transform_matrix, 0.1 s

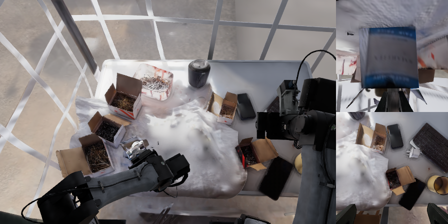R 272 -301 303, 45 -2 -89, -2 -100 1, 92. L 247 111 98, 64 49 -59, -61 79 0, 16. Camera -6 -19 903, 47 2 -88, 2 -100 -2
right matrix: 0.892 -0.024 0.451 0.272 -0.018 -1.000 -0.017 -0.301 0.452 0.007 -0.892 0.303; gripper: 0.092
left matrix: -0.468 -0.612 0.637 0.247 -0.364 0.791 0.492 0.111 -0.805 -0.002 -0.593 0.098; gripper: 0.016

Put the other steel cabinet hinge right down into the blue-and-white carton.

right matrix: 0.891 -0.024 0.453 0.272 -0.018 -1.000 -0.018 -0.301 0.453 0.008 -0.891 0.303
left matrix: -0.475 -0.612 0.632 0.247 -0.371 0.791 0.487 0.111 -0.798 -0.003 -0.602 0.098; gripper: 0.040
